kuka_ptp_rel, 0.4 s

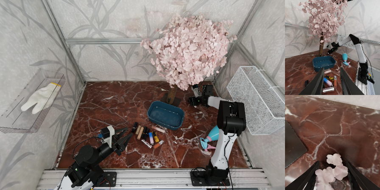R joints -8 123 80 -10 -14 -18, 525 -332 22, 61 17 -78, 27 -96 0, 64. L joints -43 8 17 -1 8 -11, 148 126 278, 61 -78 13, -79 -59 17, 40. Camera -122 52 880, 63 1 -77, 0 -100 -1

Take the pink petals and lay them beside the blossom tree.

R: PTP_REL {A1 -0.05, A2 0.07, A3 0.14, A4 -0.09, A5 -0.02, A6 -0.05}
R: GRIP(61.0)
L: GRIP(39.8)
